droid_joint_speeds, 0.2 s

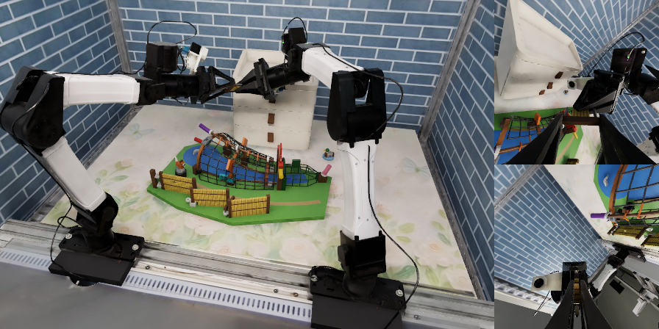R joints 26 117 112 -44 -62 88, 382 39 291, -9 93 -35, -66 -32 -68, 8. L joints -22 77 56 8 29 -39, 364 72 302, 60 -77 -21, -45 -55 70, 52. Camera -467 -153 704, 77 15 -62, 20 -98 0

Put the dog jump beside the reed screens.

[0.00, 0.00, 0.00, 0.00, 0.00, 0.00, 0.77, 0.00, 0.00, -0.02, 0.02, 0.00, 0.00, 0.87]
